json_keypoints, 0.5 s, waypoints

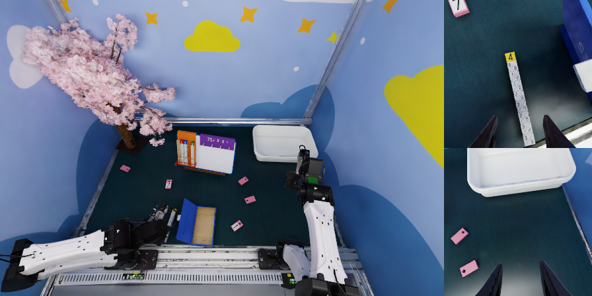R 265 -357 212, 65 -13 -75, -21 -98 -1, 39. L 112 188 67, 50 -22 -84, -39 -92 1, 49. Camera -135 -51 894, 63 -1 -78, 0 -100 1
{"right": {"points": [187.2, -341.2, 301.6, 271.3, -328.0, 212.0, 259.1, -385.9, 211.6]}, "left": {"points": [51.3, 214.0, 167.1, 98.5, 156.2, 67.0, 125.2, 220.0, 66.6]}}

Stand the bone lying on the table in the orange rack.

{"right": {"points": [187.2, -341.2, 301.6, 271.4, -327.5, 212.0, 259.0, -386.4, 211.6]}, "left": {"points": [79.4, 203.5, 120.3, 126.5, 145.8, 19.9, 153.3, 210.7, 19.7]}}
